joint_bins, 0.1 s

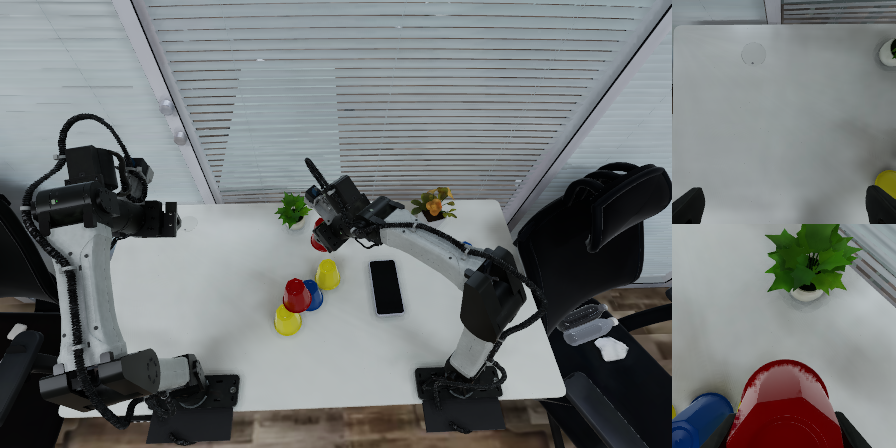R joints 42 100 84 -40 -2 -3, 334 -1 167, 40 40 -82, 72 -70 1, 56. L joints 13 77 99 -85 7 12, 273 353 309, 48 -1 -88, -1 -100 1, 94. Camera -151 8 926, 56 -4 -83, -4 -100 2

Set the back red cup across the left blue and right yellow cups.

136 123 121 130 130 132 146 128 128 128 128 128 128 255
